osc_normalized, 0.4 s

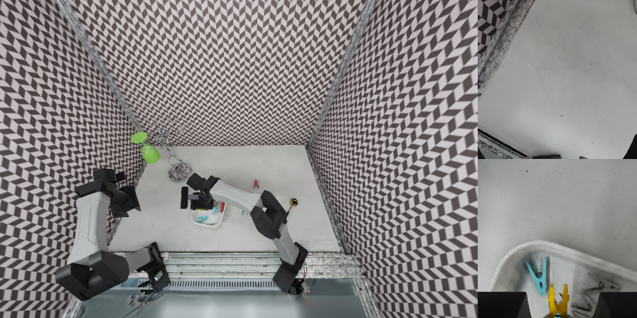R 235 85 88, 0 42 -91, 99 15 7, 14. L 175 388 177, 26 15 -96, 50 -87 0, 49. Camera -113 -88 881, 64 2 -77, 0 -100 -2

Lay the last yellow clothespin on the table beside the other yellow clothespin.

[0.000, 0.002, 0.009, 0.003, -0.002, 0.000, 1.00, 0.000, 0.000, 0.000, 0.000, 0.000, 0.000, -0.31]
